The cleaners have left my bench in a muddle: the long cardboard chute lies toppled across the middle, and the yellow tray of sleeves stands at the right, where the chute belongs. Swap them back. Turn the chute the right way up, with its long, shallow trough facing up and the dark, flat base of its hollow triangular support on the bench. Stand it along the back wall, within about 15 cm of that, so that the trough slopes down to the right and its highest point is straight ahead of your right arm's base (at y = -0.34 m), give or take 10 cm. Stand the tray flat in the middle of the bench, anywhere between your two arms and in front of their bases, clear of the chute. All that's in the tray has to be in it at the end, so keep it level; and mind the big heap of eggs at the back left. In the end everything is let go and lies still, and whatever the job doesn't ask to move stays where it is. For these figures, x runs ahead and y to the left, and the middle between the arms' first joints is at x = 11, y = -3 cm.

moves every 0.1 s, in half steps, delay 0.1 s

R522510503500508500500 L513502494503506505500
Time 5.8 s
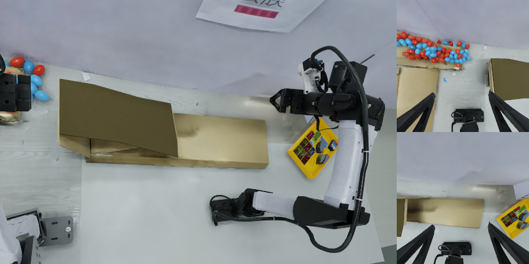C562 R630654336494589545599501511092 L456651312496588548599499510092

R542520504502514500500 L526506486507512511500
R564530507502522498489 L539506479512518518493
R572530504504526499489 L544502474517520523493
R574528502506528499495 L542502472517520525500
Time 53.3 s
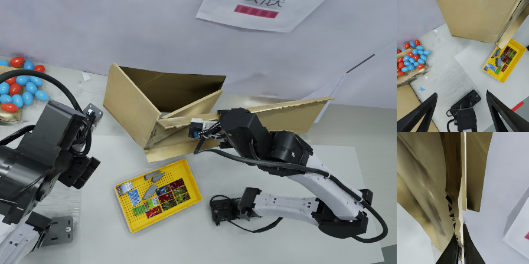C562 R582660321493569572483428567004 L495664286523590536585499447083

R541532496466484499497 L549530479497498506493
R557528498464488501497 L562532472499504506500
R533520493471486502497 L541526482
R525516493471482506497 L543526484499496506493
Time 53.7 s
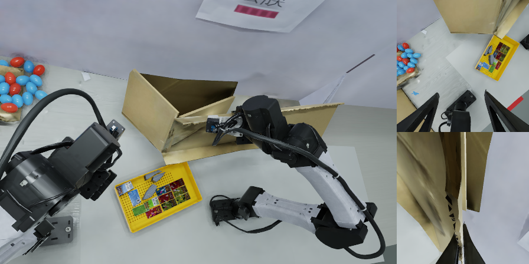C562 R594663323498578563483438576004 L505667281525591533581499441077

R531514498469482508497 L553530483499500506493
R546516500466484509497 L566536477499506506500
R523516497473482508497 L547532484499500506500
R516520500472478510497 L545532482499502506492
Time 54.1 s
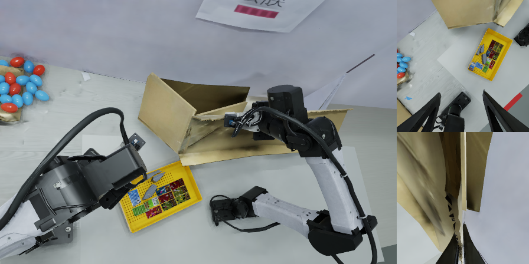C562 R607663325500585553485447584004 L515670277526592530577499436071

R522524503468480512497 L553536481501504506492
R539526508464482511497 L566538475501510506500
R518520504472482512497 L547534482501506506500
R515520508474480514497 L545536482501506506492
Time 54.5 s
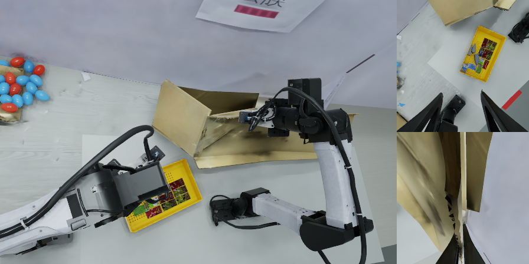C562 R618665326501591541486460590004 L525674273526593527573499432064

R523520509473482516497 L551540479501508506492
R537526511469484516497 L562548472501512508500
R521524511476484515497 L543542480501510508500
R518526515477484517497 L541544482501510506492
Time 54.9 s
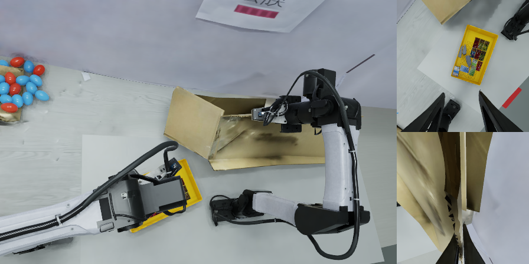C562 R628667328501596528486472595004 L535679269526593524568500427057

R526528518475486519497 L549548481501512506492
R538534519471488518497 L558558472499516508495
R522530517477488517497 L540550477499512510500
R515538524479488517497 L538552477499514508491
